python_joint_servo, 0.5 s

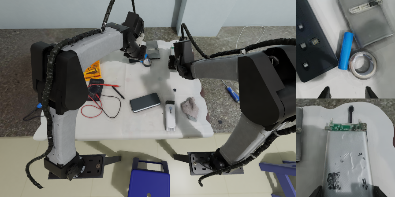R joints 18 115 64 9 19 15, 500 -176 55, 78 -9 -62, -11 -99 1, 61. L joints -26 133 114 -41 0 -9, 513 28 74, 44 -22 -87, -32 -95 7, 43. Camera 42 -6 552, 42 -1 -91, -2 -100 0
right.servo_j([0.313, 2.001, 1.123, 0.156, 0.329, 0.269])
right.gripper.move(0.061)
left.servo_j([-0.456, 2.328, 1.987, -0.713, 0.001, -0.154])
left.gripper.move(0.043)

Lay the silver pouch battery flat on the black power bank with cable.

right.servo_j([0.309, 2.092, 1.141, 0.232, 0.345, 0.278])
right.gripper.move(0.054)
left.servo_j([-0.434, 2.383, 1.984, -0.553, 0.043, 0.067])
left.gripper.move(0.042)
